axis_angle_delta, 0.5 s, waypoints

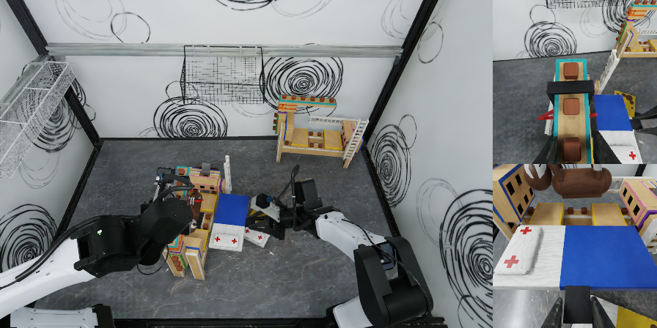R 274 -86 136, 13 88 -46, 99 -14 0, 24. L 236 101 321, 87 -11 -47, -13 -99 0, 32. Camera -131 -49 897, 64 -2 -77, -1 -100 1

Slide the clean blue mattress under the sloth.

right position: 0.4 1.3 -0.1; rotation: -0.02 -0.45 -0.89 1.1; gripper: 0.0
left position: 0.0 0.0 0.0; rotation: -0.88 -0.47 -0.13 0.1; gripper: 0.0
